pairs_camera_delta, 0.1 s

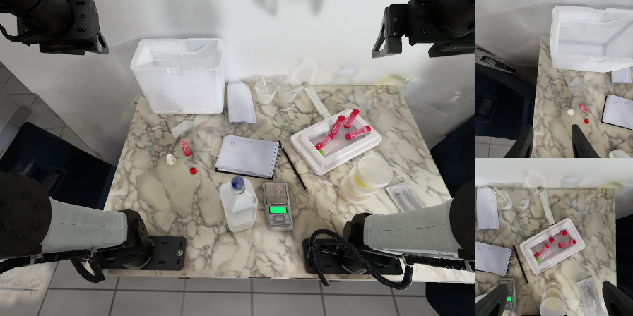R 286 -182 394, 1 5 100, 100 -1 -1, 94. L -259 -196 414, -3 1 100, 100 -6 3, 39. Camera 560, -1 -52 -86

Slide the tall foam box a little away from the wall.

L: position x=+27 y=-21 z=+28 rotation rx=+1.8 ry=-0.3 rz=-0.7 grip=-1
